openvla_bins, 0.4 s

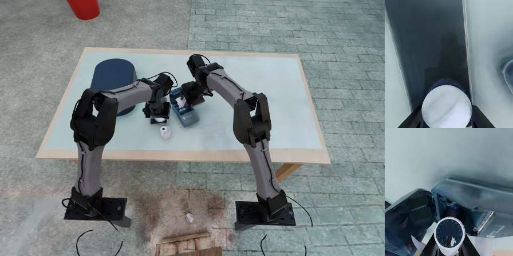R -34 -115 951, -46 34 82, 48 87 -10, 25. L -147 -54 975, -1 33 94, 100 7 -2, 55. Camera 843, 2 -51 -86

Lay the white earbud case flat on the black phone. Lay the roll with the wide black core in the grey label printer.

128 128 128 128 127 128 53 128 128 128 128 128 128 136
